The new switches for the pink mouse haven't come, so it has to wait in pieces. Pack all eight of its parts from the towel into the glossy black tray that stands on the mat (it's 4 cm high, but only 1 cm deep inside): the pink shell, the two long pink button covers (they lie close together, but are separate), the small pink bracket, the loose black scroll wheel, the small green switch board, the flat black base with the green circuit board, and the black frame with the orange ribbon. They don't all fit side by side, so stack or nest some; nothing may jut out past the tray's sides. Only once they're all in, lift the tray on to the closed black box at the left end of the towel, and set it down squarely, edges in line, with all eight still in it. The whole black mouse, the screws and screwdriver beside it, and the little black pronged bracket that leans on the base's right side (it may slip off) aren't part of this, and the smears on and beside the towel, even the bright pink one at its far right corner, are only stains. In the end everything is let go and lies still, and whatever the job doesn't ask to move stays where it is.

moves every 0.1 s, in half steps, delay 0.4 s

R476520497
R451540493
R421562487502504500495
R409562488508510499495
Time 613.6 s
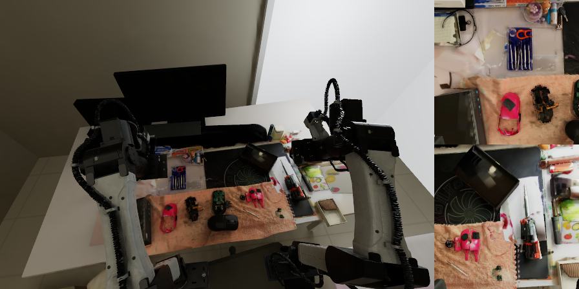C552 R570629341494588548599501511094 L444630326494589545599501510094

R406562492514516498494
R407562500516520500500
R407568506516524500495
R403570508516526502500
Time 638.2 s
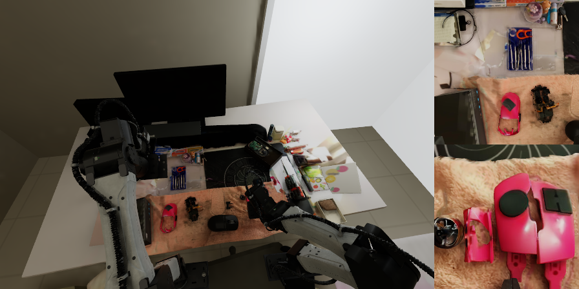C552 R538701325494586550599500512000 L444630326494589545599501510094

R499368582513482507500
R510386616513472507500
R512412634513464505500
R515448642510458503500
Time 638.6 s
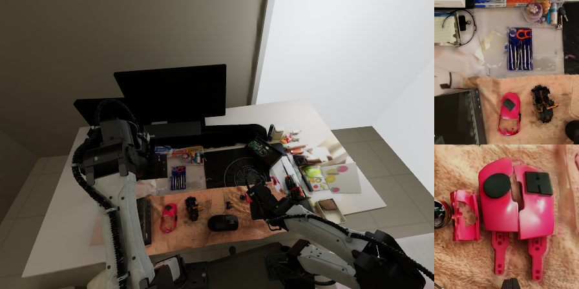C552 R541695323498590544599497511000 L444630326494589545599501510094

R508462646514454503500
R503456655519454506500
R502448667527454509500
R505446676531456509500
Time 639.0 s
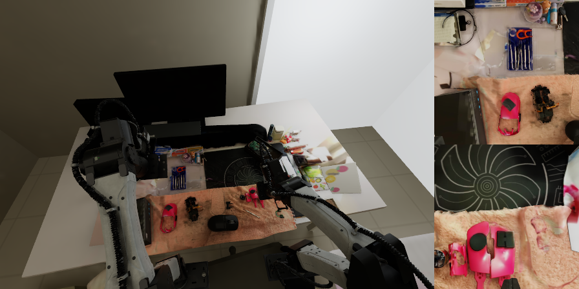C552 R548686339495591541599498516000 L444630326494589545599501510094

R509448674531458507500
R510452668529460507500
R512452664528462505500
R514468652524464505500
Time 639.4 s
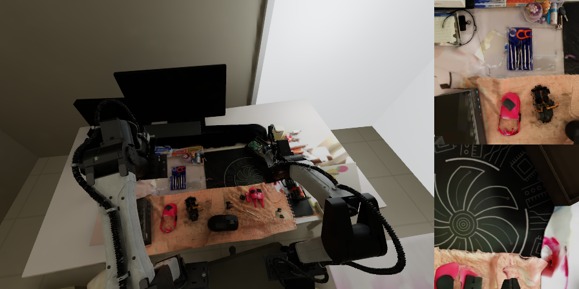C552 R553687357487593535595502531000 L444630326494589545599501510094

R515484638520464504500
R510502610516468504500
R506510589514472503500
R498496560516478502500
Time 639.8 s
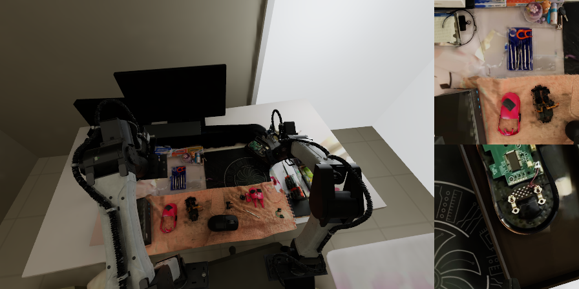C552 R558686380479590538590502544000 L444630326494589545599501510094

R493480548518484502500
R490466539518488502500
R490464539518492502500
R492464539518494502500
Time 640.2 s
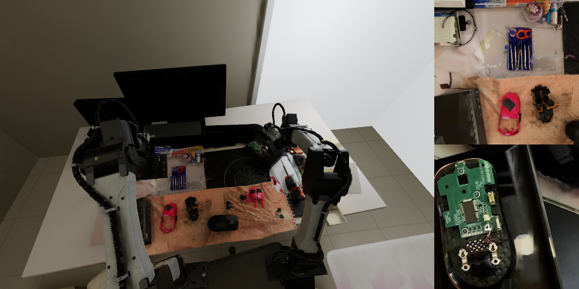C552 R561692392475590535585504553000 L444630326494589545599501510094

R492466537518494504500
R492472533516494502500
R493482525512496501500
R496490518508498501500
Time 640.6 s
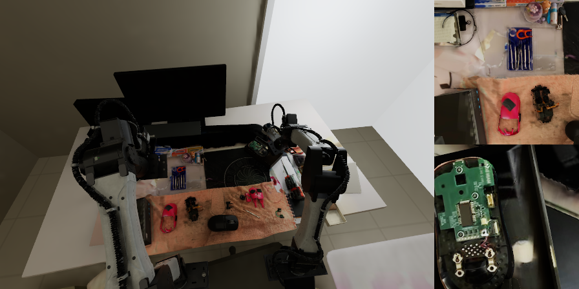C552 R561692392474590535583503555000 L444630326494589545599501510094

R498496514
R499498510
R499500506
hold
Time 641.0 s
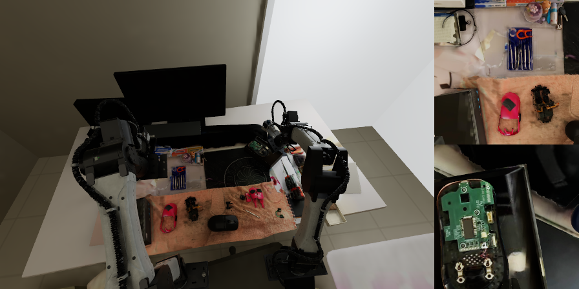C552 R560688395472588539582501557000 L444630326494589545599501510094

hold
hold
hold
hold
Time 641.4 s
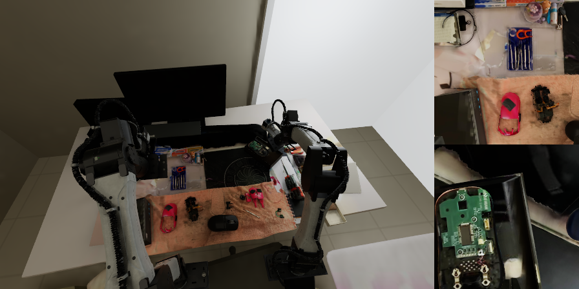C552 R560688396471587540582500557000 L444630326494589545599501510094

R500478496
R498456496
R490440465498506500500
R482438428496510500500
R472452386494518499500
R466458366494524499500
R466470366498528498514
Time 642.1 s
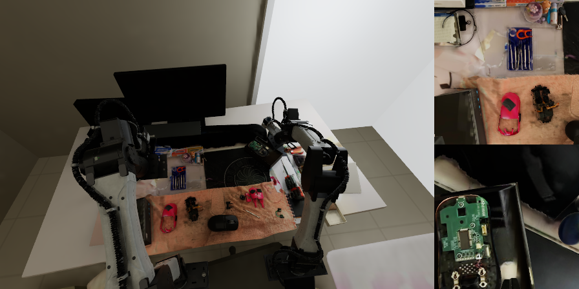C552 R560685398472586543582499557000 L444630326494589545599501510094

R473484376502532496505
R477502377504536496505
R477510377504540496500
R477516375506542497508
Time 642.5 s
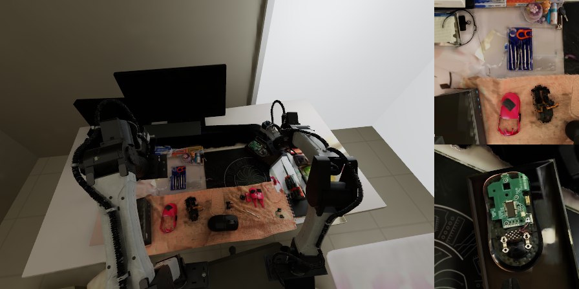C552 R553680380472587540584502554002 L444630326494589545599501510094

R477520377507544495506
R480524373509546495508
R482528373508550497506
R489534378508552497508
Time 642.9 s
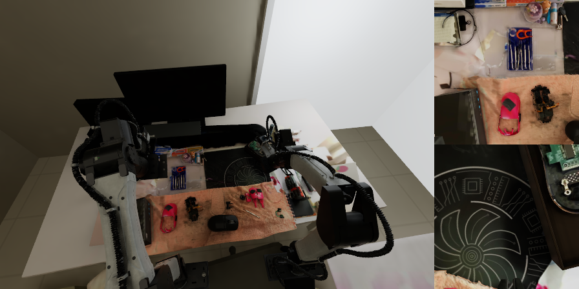C552 R546683358477588541589503545007 L444630326494589545599501510094

R496538387506552497505
R510548425506550497500
R525556454507548495500
R536542484509540495500
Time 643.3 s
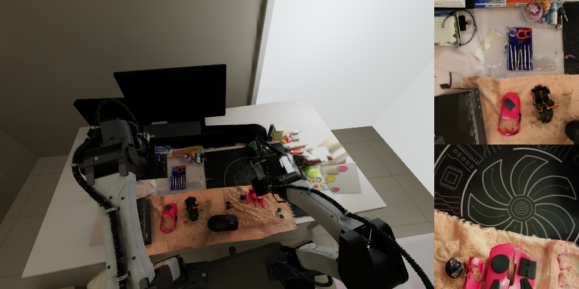C552 R537687335482588543594502535017 L444630326494589545599501510094

R534522500511532495500
R527508507510522497500
R526506505509516495500
R526508501507514493500
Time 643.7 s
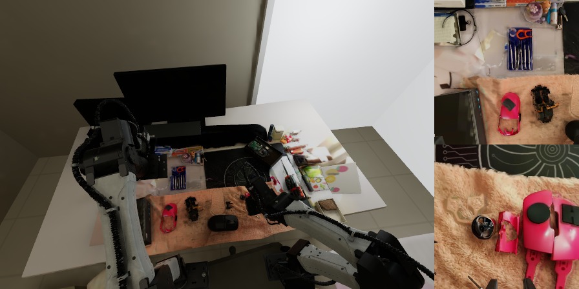C552 R534695324489589544598501522019 L444630326494589545599501510094

R526510499507512493500
R525508497505510492500
R516502500504506496500
R508494503
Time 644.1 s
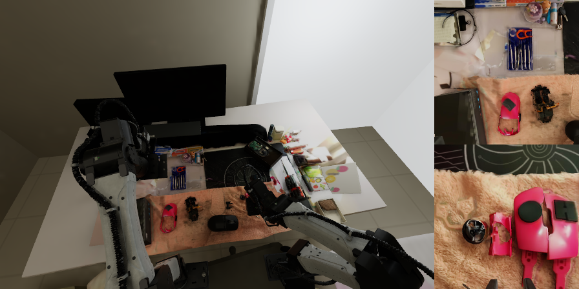C552 R535695325490588547599502516019 L444630326494589545599501510094

R502494502
hold
hold
hold
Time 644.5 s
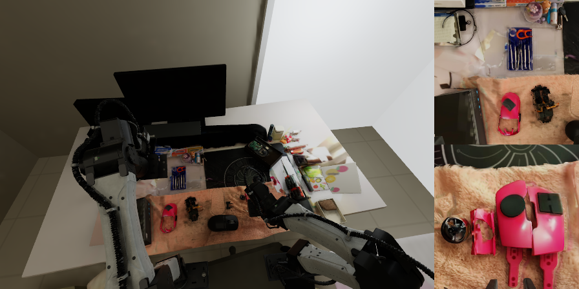C552 R538696325495587549599499512019 L444630326494589545599501510094

hold
R500512502498502500500
R502522504
R502530504498504500500
R502536502
R500532502
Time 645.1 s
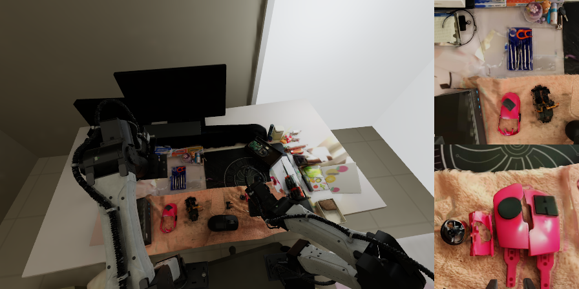C552 R538696325495587550599499512019 L444630326494589545599501510094

R500524504
R500514504
R500510504
R500508502
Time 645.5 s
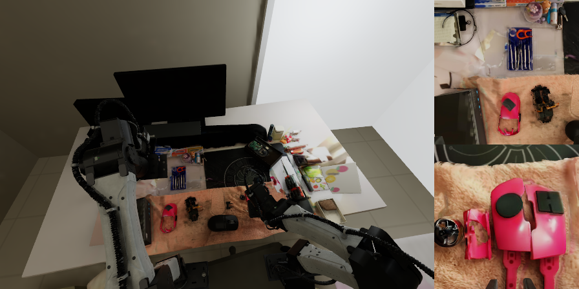C552 R538700325496587549599499511019 L444630326494589545599501510094

R502510500
R504510498
R504510498
R504508498
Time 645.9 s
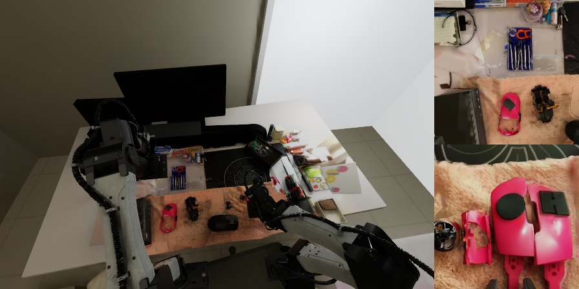C552 R538701326494586550599500511019 L444630326494589545599501510094

R502506498
R502506498
R502506498498502498481
R502504498498502498481
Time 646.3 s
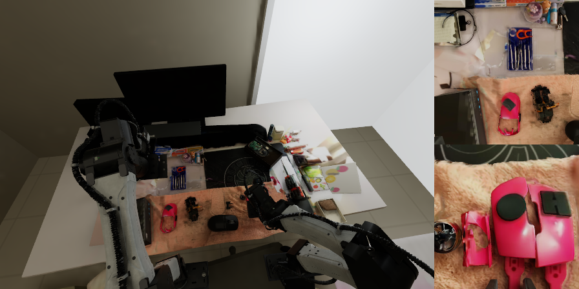C552 R538701326495587550599500511019 L444630326494589545599501510094

R504506496496500498491
R505506494496500498491
R505506492496498498491
R505506492
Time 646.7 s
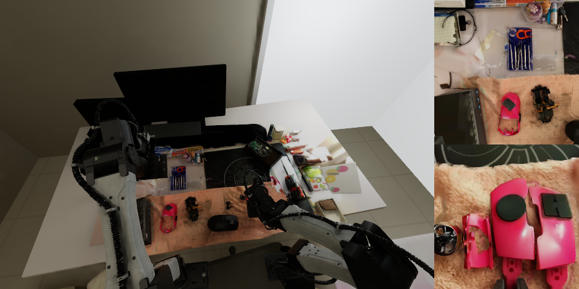C552 R537701326495586551599500510010 L444630326494589545599501510094

R505506492
R505506492
R505504492
R505504494
R505504494
R505504494
R503504494
R503484494
R503464492
R502438498
R499416508
R497390542504490504491
R501376568505480507491
R511394602505470507491
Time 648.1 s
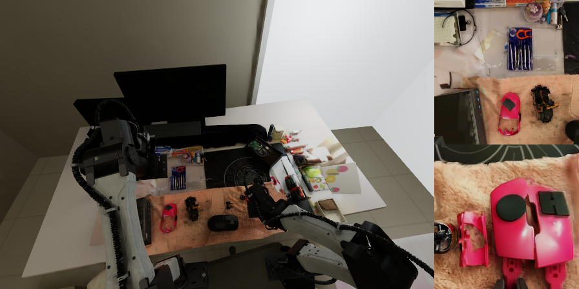C552 R540700324498588547599497510009 L444630326494589545599501510094

R515418618505462507491
R515454626504456504491
R506468631506450505491
R499464641513450507491
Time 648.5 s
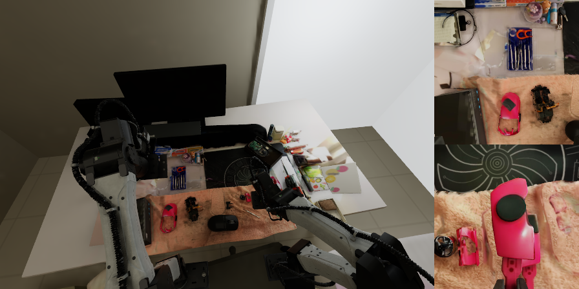C552 R543686333497588548600498509009 L444630326494589545599501510094

R498458651519452510491
R499452659523454511491
R503452659525456511491
R503454655523458509491
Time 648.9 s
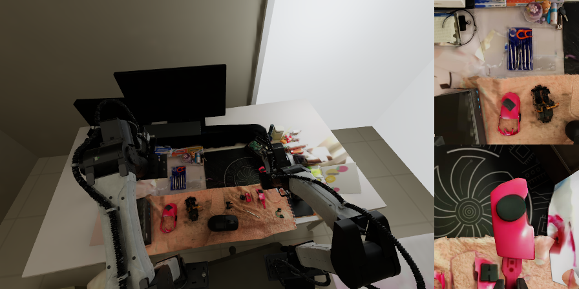C552 R552687350493592539598498522009 L444630326494589545599501510094

R506458648521458508491
R507474636517460508491
R507490623513462507491
R502506597511466507491
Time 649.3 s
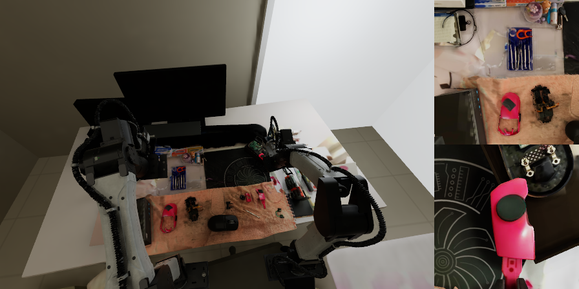C552 R556686371485591539593500536009 L444630326494589545599501510094

R496514578509468507491
R487498549509476507491
R482482534511482507491
R482478522510488505491
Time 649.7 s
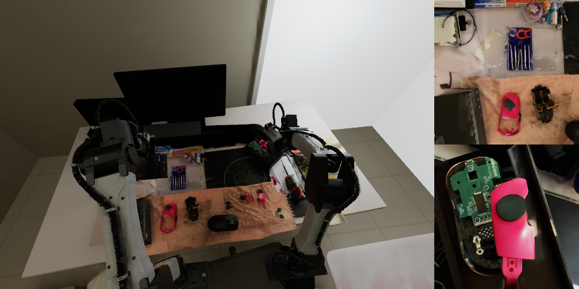C552 R561689391479589539588500548009 L444630326494589545599501510094

R484478520509490507491
R484478520509492507491
R484476520509492507491
R486480519508494505491
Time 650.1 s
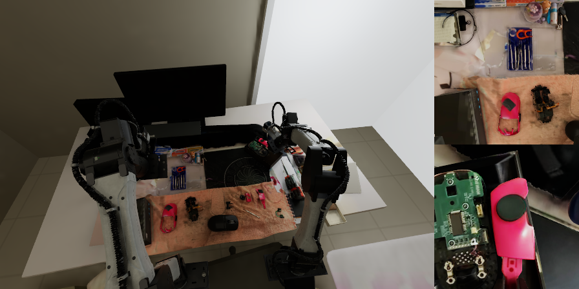C552 R562691394476589538584500554009 L444630326494589545599501510094

R490484515506496505491
R493490509
R496498504
hold
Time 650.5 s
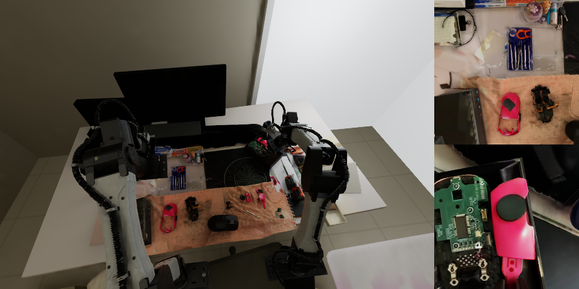C552 R560690395473588539583500556009 L444630326494589545599501510094

hold
hold
hold
hold
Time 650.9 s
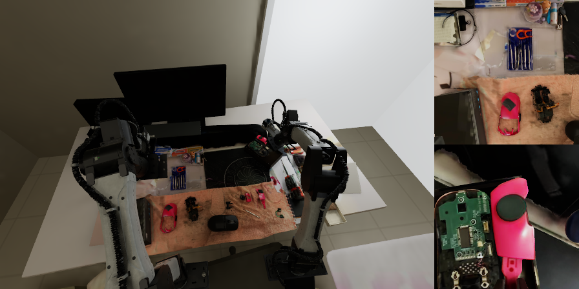C552 R560689397471587540582501557009 L444630326494589545599501510094

R500512500502496498491
R498526498502490498491
R498532498502490498491
R498538498502494498491
R498530498
R500524496
R500518498
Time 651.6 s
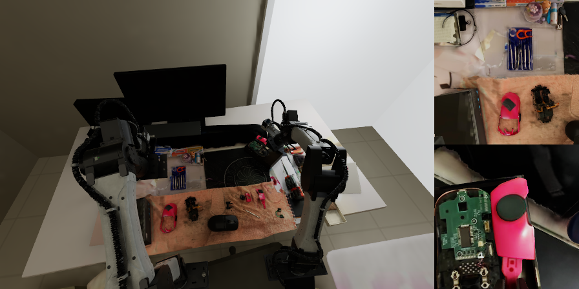C552 R559690397471587539580500560009 L444630326494589545599501510094

R500518498
R500518496
R500518496
R500514496500500500514
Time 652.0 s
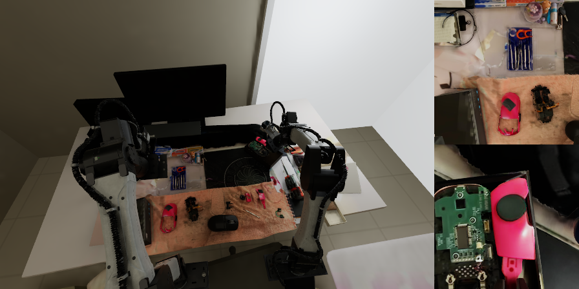C552 R559691397470587539580500560009 L444630326494589545599501510094

R500506500502500500506
hold
hold
hold
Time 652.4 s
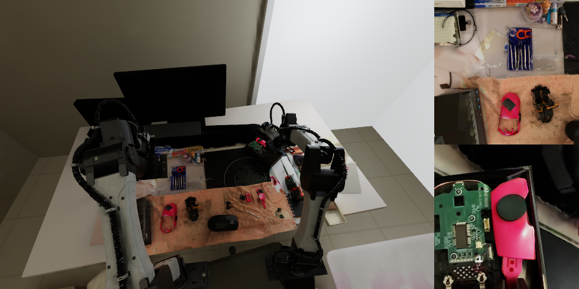C552 R559693396470587539580500561010 L444630326494589545599501510094

hold
hold
R500476496
R500450496
